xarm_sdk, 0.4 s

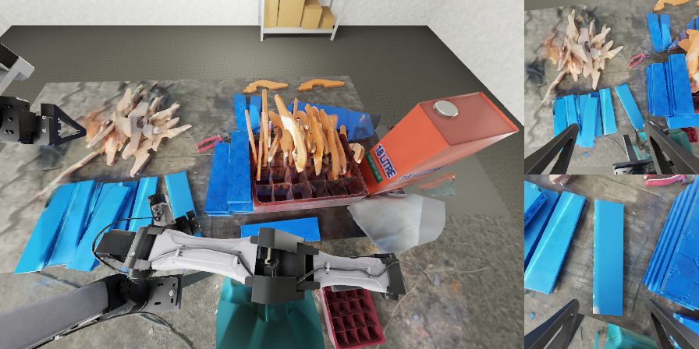R 184 237 120, 50 13 -85, 32 -95 4, 91. L 327 385 404, 49 -6 -87, -12 -99 0, 91. Camera 66 5 690, 43 -7 -90, -9 -100 4
right.set_servo_cartesian([183.7, 237.5, 120.2, 177.2, -31.2, 20.0])
right.set_gripper_position(843)
left.set_servo_cartesian([327.2, 384.7, 404.4, 180.0, -29.3, -6.9])
left.set_gripper_position(845)

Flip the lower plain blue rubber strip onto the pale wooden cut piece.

right.set_servo_cartesian([183.0, 233.9, 111.8, 176.4, -31.1, 20.4])
right.set_gripper_position(847)
left.set_gripper_position(850)
